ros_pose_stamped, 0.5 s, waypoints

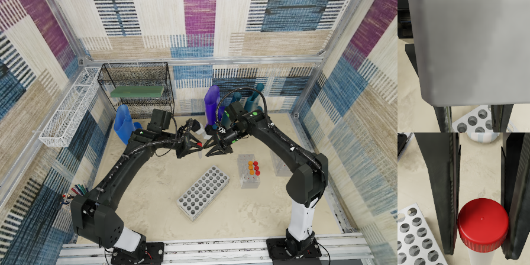R 314 21 252, -20 82 -54, 97 24 -1, 35. L 313 53 286, 16 -84 -52, -98 -19 1, 21. Camera -107 58 887, 63 -1 -78, -3 -100 -1
right_pose: {position: {x: 0.3135, y: 0.0209, z: 0.2521}, orientation: {x: -0.543, y: -0.689, z: -0.294, w: 0.380}}
right_gripper: {position: 0.0349}
left_pose: {position: {x: 0.3133, y: 0.0534, z: 0.2863}, orientation: {x: 0.675, y: -0.551, z: 0.375, w: 0.316}}
left_gripper: {position: 0.0207}

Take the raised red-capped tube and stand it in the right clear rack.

right_pose: {position: {x: 0.3183, y: 0.0417, z: 0.2444}, orientation: {x: -0.568, y: -0.686, z: -0.282, w: 0.356}}
right_gripper: {position: 0.0359}
left_pose: {position: {x: 0.3142, y: 0.0534, z: 0.2866}, orientation: {x: 0.675, y: -0.551, z: 0.377, w: 0.315}}
left_gripper: {position: 0.0167}
